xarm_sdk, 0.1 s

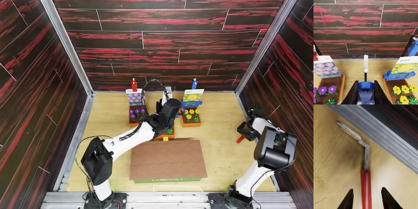R 347 -487 43, 19 -26 -95, -79 -61 1, 45. L 419 5 301, 96 -3 -26, -3 -100 0, 26. Camera -116 53 914, 63 0 -78, 0 -100 0
right.set_servo_cartesian([347.4, -486.7, 42.5, 179.4, -19.0, -52.1])
right.set_gripper_position(398)
left.set_servo_cartesian([419.0, 5.1, 301.0, 179.2, -74.8, -0.8])
left.set_gripper_position(230)

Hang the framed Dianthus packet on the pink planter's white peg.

right.set_servo_cartesian([353.3, -491.1, 31.8, 179.5, -20.1, -51.5])
right.set_gripper_position(402)
left.set_servo_cartesian([427.0, 3.9, 296.3, 179.7, -72.8, -0.9])
left.set_gripper_position(133)
